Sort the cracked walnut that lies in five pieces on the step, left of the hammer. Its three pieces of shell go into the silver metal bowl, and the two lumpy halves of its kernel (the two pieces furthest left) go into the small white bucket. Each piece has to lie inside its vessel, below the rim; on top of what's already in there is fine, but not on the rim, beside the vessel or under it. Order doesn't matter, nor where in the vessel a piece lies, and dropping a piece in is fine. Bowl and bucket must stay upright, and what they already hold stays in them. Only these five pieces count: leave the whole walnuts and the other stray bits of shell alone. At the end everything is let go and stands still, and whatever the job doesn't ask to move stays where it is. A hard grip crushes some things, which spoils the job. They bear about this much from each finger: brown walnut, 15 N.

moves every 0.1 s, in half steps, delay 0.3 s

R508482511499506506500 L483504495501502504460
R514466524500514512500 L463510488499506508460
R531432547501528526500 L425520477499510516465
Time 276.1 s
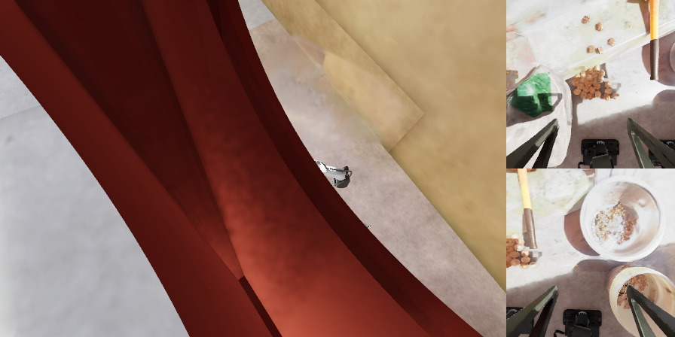C564 R550901411455589491482501598093 L566899299452587493483498599094

R546400565501538538500 L391526469500516524485
R561384583500544547500 L358530458500520535492
R569386589501546549500 L337526454499524543500
R572414597500548535500 L329522451496526547500
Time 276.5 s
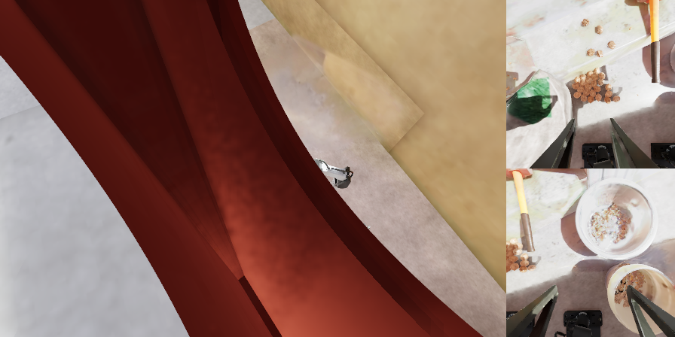C564 R552898415450586494490501600093 L561901298450587494485498599044

R568432596500546520500 L327514452495526552500
R569454600500544512500 L338510456495526552500
R572470599501540508500 L347506460497526549500
R580490595499540506500 L364508465496524545500
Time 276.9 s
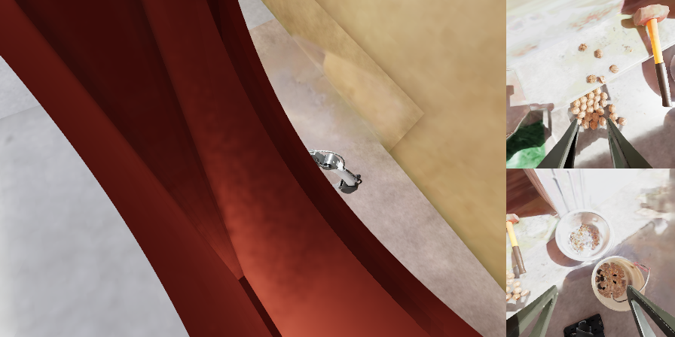C564 R563882433433572516522500598093 L540910291440580500494495600040

R581494589501536506500 L375508471495522541500
R587500578501532506500 L392504477494516534500
R592504569501530506500 L405500480495512527500
R599516555498526502500 L420498486496508521500
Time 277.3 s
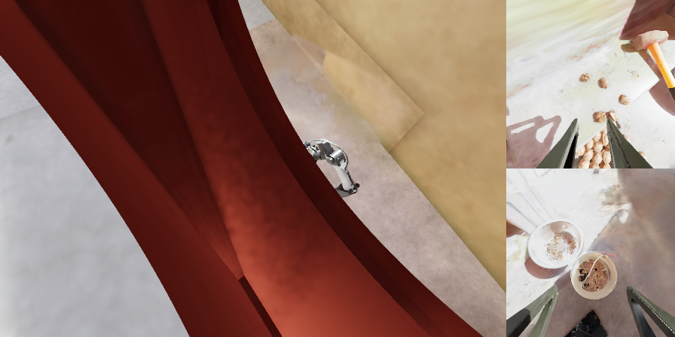C564 R577877452439569538553500585093 L520917285428569507505494600040

R602528547498524500500 L432496494495506519500
R591532533496518501500 L447494499497506517500
R577532523496514501500 L456494504497504515500
R551522513498506502500 L466486502498504513500
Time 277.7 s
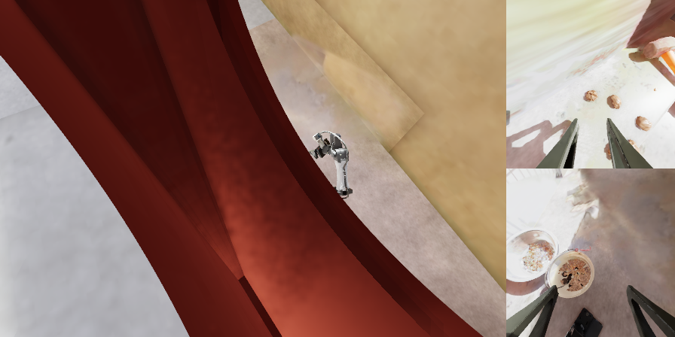C564 R597878466451568554575501567093 L509923282424564509508496600040

R534516508500502502500 L474482501498502513500
R512508500 L478482500500502510500
R497504496501492504500 L480482500500502510500
R491500495501492504500 L482484501499502508500
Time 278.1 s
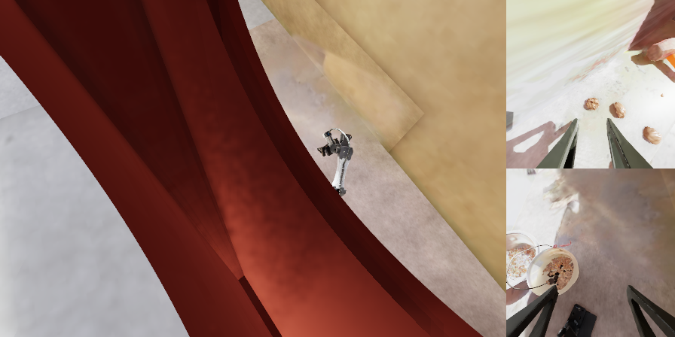C564 R612883471461570559584501554093 L505925282422562509510497599040

R489500496499492506500 L482484501499502508500
R491502495499494506500 L482484501499502508500
R491502495499494506500 L482484501499502508500
R491502495499494504500 L482484501499502508500
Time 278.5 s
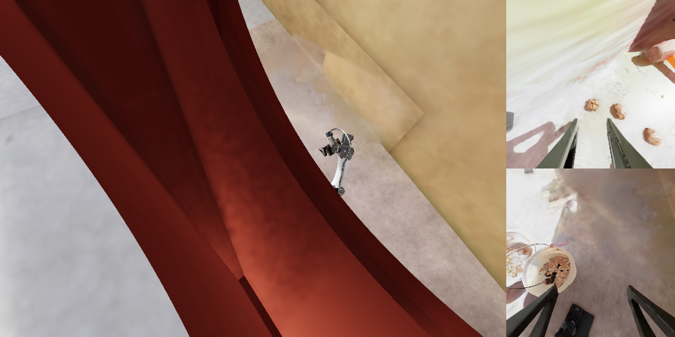C564 R614884471461570560584500555093 L505925282422562509510497600040

R489500494499494504500 L484486501499502508500
R489500494499496504500 L488490500501502506500
R491500495499496504500 L494494501
R491500495499496504500 L496498503
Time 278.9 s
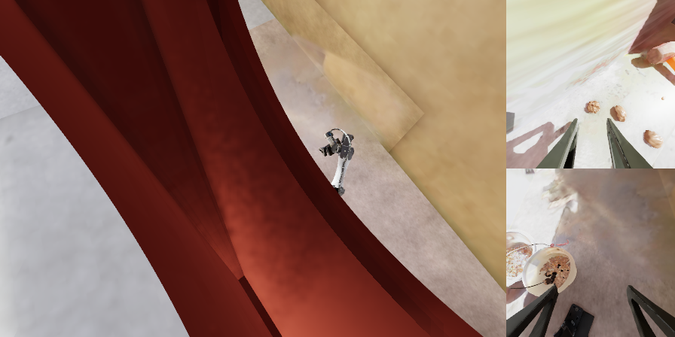C564 R614884471461570560584500555093 L503924282421561509510498600040

R493500495499496504500
R491500495499496504500
R491500495499496504500
R491500495499496504500
R491500495499496504500
R491500495499496504500
R491500495499496504500
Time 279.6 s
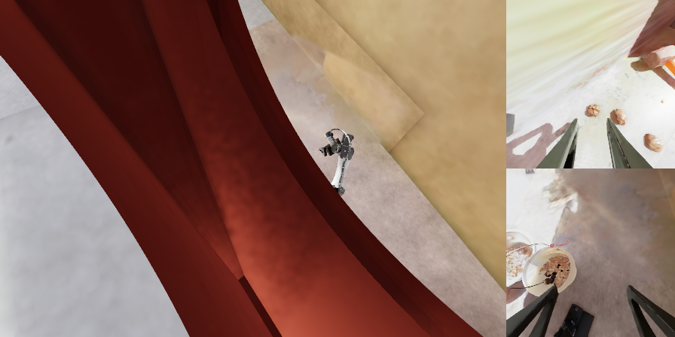C564 R614884471461570560584500555093 L502923282420559509510498599040

R493500495499496504500
R493500495499496504500
R491500495499496504500
R491500495499496504500
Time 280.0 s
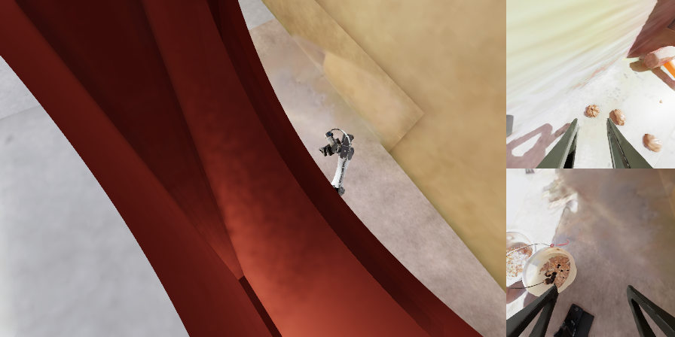C564 R614884471461570560583500555093 L502923282420559510511497599040

R491500495499496504500
R493500495
R491500495
R491500495 L492508499
R491500495 L484518503
R493500495 L476526504
R493500495 L473530507
R493500497 L472530505
R493500497 L474528503
R493500497 L481528497
R495500497 L489530496
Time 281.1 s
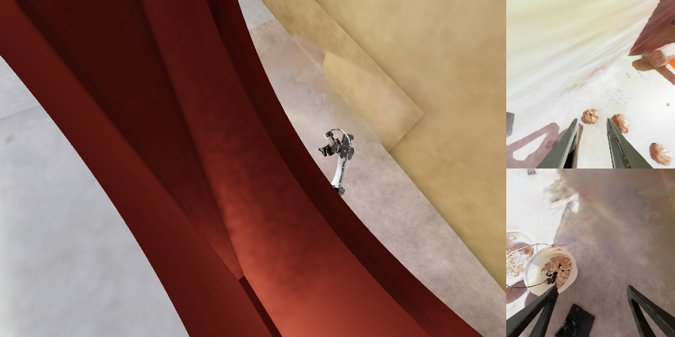C564 R613884471460570559583501556093 L499928283420560512512496599040

R495500497 L499536494496496499500
R495500497 L507546495497496494500
R495500497 L511548496496498491500
R495500497 L512546498496498489500
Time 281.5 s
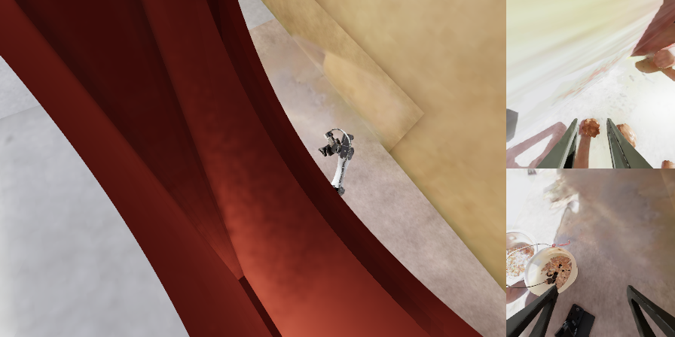C564 R613884471460570559583501556093 L496931284419558512512497599040

R496500499 L512538498496498491495
R495500497 L512532498497498492495
R496500499 L512528498497498492495
R496500499 L512526498497498492495
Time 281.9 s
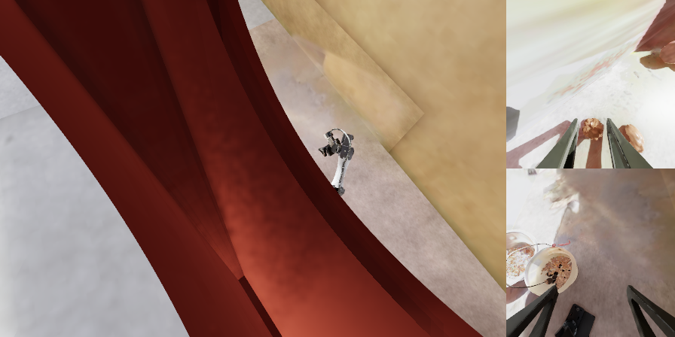C564 R613884471459570559583501556093 L496935283420559511511497599039

R496500499 L510524498497498492495
R496500499 L510524498497498492495
R495500497 L510524498497498492495
R496500499 L510524500497498492495
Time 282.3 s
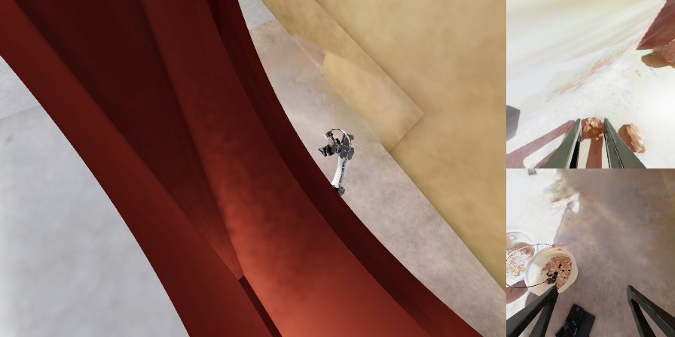C564 R613884471459570559583501556093 L496935283420559511511497599031

R498500498 L510524500497498492495
R498500498 L510524500497500492495
L512524500499500492495
L512524500499500494508
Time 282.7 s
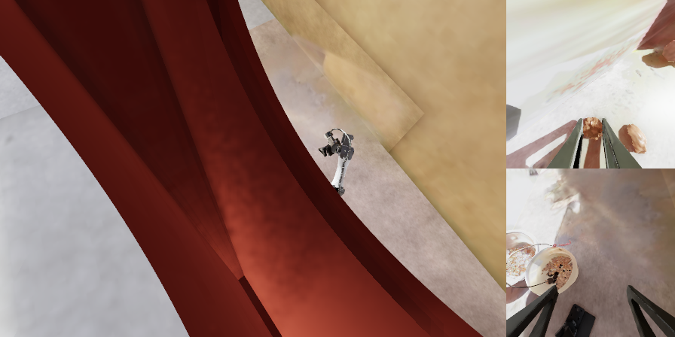C564 R613884471459569559583502556093 L496935283420559511511497599027

L512524500499500494500
L512524500499500492500
L512524500499500492500
L512524500501500492500
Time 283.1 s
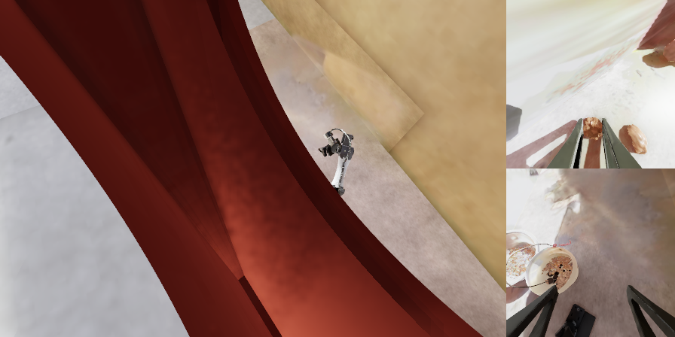C564 R613884471459569559583502556093 L496935283420559510511498599027

L512524500501500492500
L512524500501498492500
L512524500501500492500
L512524500501500492500
L512524500501500492500
L512524500501500492500
L512524500501500492500
L513524502501498492500
L513524502501498492500
L513522502501498492500
L513522502501498492500
L512522500501498492500
L513524502501498492500
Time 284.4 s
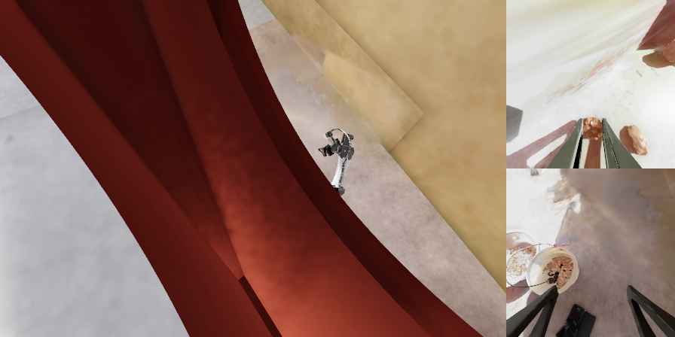C564 R613884471458569558582502557093 L496935283420559510511498599027

L513522502501498492500
L513522502501498492500
L514522501501498492500
L514522501501498492500
L514524501501498492500
L514524501500498490500
L514524501502498489500
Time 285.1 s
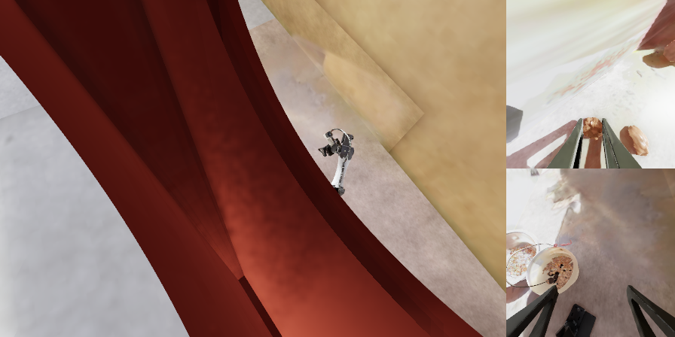C564 R613884471458569558582502557093 L496935283419558510511499599027

L514502501503500491500
L514482501503502491500
L517436505503508493500
L514392512504514497500
L525354538505518507500
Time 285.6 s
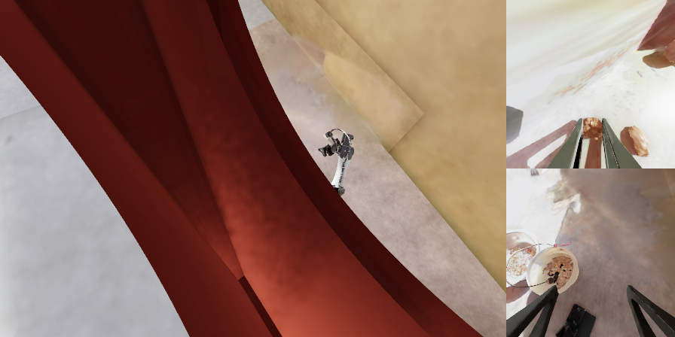C564 R613884471458569558582502557093 L496935283419558510512499599027

L543344561506522511500
L577382604508522509500
L593396634506524513500
L601422659507526515500
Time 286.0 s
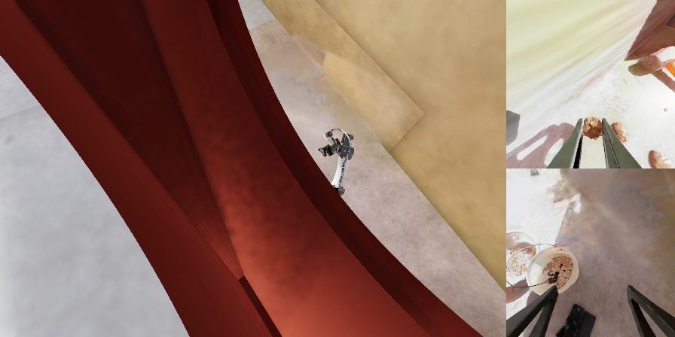C564 R613884471458569558582502557093 L497924285421560515517497599027

L598442661507526517500
L589456649508522521500
L584458641508518523500
L580452640507518525500
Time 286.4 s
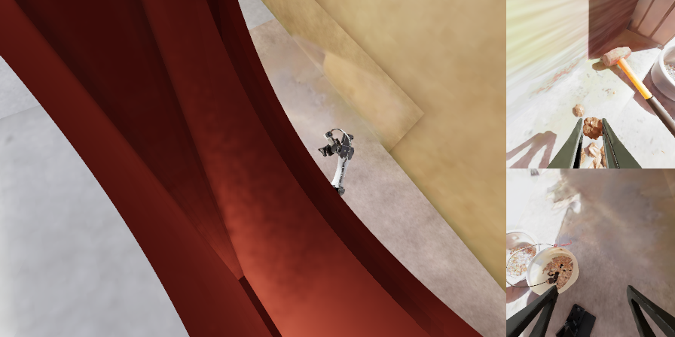C564 R613884471458569558582502557093 L511915305424559526528494596027

L577446637507516527500
L576448633507512527500
L578454628508510525500
L577458626508510523500
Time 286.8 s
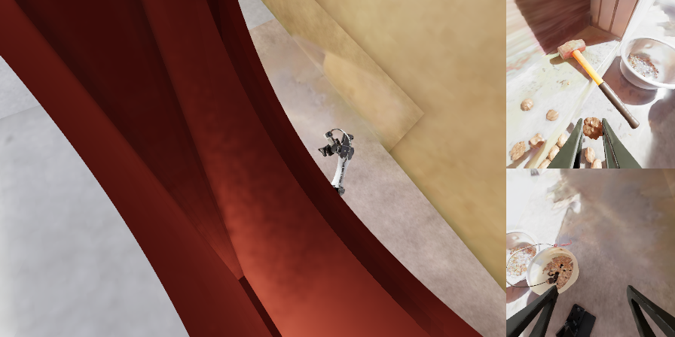C564 R613884471458569558582502557093 L527916331427556539542492590027

L575458623510508523500
L574460621510506523500
L574462621512504522500
L572462619514502522500
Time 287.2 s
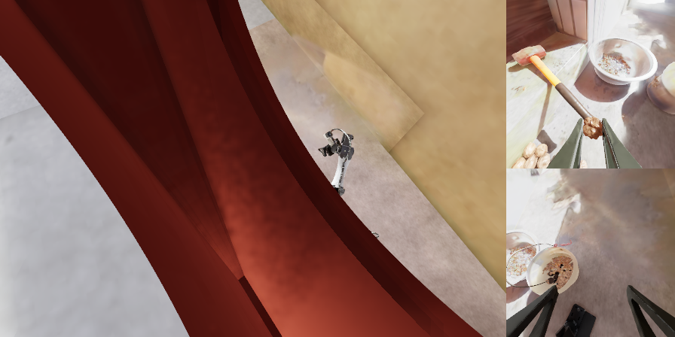C564 R613884471458569558582502557093 L543915355430551550555493584027

L570460618516500522500
L565458616516500522500
L563456615518498521500
L531460570517492517500
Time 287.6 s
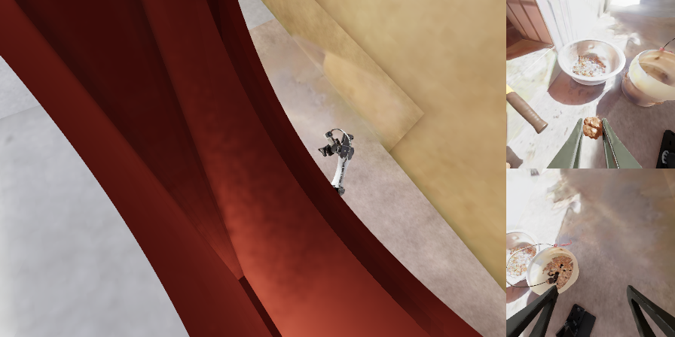C564 R613884471458569558582502557093 L559916380435548560566496575027

L501464526516486511500
L478458492516482509500
L480460489516486509500
L484462493514490508500
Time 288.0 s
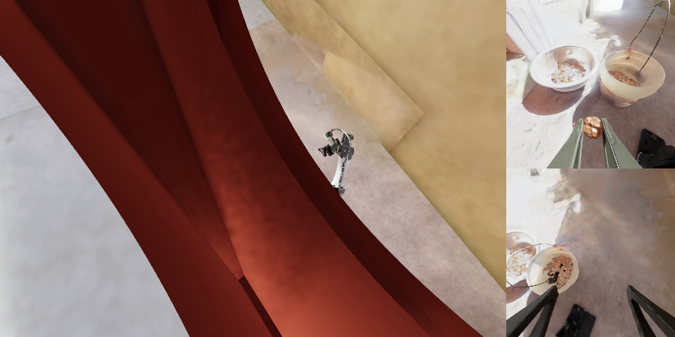C564 R613884471458569558582502557093 L572916399438543566573499569027

L487464494514492508500
L489466494514492508500
L489466494513492506500
L491468494511492506500
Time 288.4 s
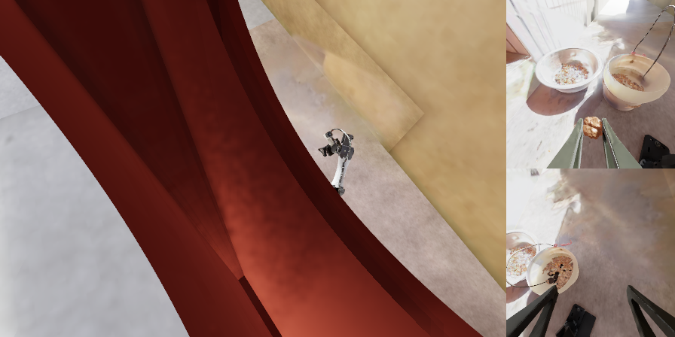C564 R613884471458569558582502557093 L571915398435542564570499571027

L491470494511494506500
L491470494511494506500
L491468495511494506500
L491470495511494506500
